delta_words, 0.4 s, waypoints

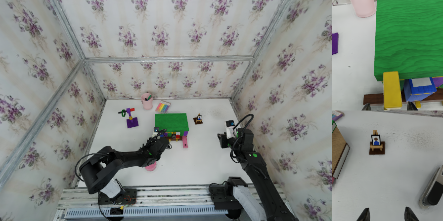R 332 705 402, -12 59 80, 99 0 15, 43. L -62 795 431, -4 51 86, 100 5 1, 40. Camera 884, 0 77 64, 100 0 0

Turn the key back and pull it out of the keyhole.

R right 0 open 1 L right 14 up 39 near 25 tipaway 5 cw 2 tipleft 6 open 1
